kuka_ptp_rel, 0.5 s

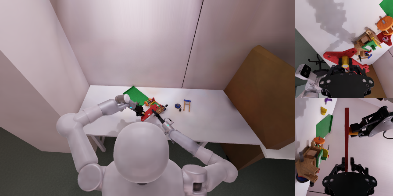R joints 34 48 -64 -108 -57 16 -2, 514 -43 155, 79 61 0, -19 25 95, 15. L joints -106 33 112 -83 128 -24 49, 499 42 152, 13 -49 -86, 97 -9 21, 18. Camera -122 -31 1109, 63 4 -78, 4 -100 -1

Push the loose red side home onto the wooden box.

R: PTP_REL {A1 -2.26, A2 4.11, A3 0.30, A4 -3.53, A5 0.47, A6 0.88, A7 -1.53}
R: GRIP(13.7)
L: GRIP(6.9)
